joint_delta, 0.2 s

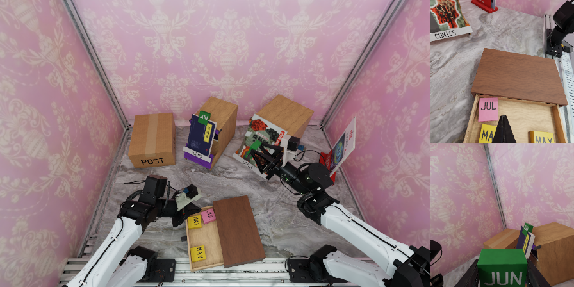R joints 29 62 36 38 -20 18, 293 -76 352, 63 75 20, 77 -59 -23, 46. L joints -17 50 35 -40 48 37, 164 124 163, 17 -82 -55, -95 -28 13, 0. Camera -122 61 885, 63 0 -77, 0 -100 0

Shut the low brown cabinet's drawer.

R512518532445607464454 L522467489392417558500
